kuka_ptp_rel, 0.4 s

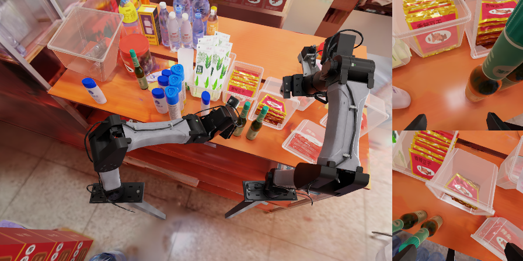R joints -13 75 98 -83 -6 -13, 274 -350 306, 49 1 -87, 3 -100 0, 92. L joints -69 106 79 -17 -22 -20, 248 -137 150, 60 -48 -64, -63 -78 -1, 63. Camera -158 -9 859, 45 -1 -89, -1 -100 0

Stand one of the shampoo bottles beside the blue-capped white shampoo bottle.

L: PTP_REL {A1 -0.56, A2 0.01, A3 -5.13, A4 0.51, A5 -12.06, A6 -10.99}
L: GRIP(68.4)
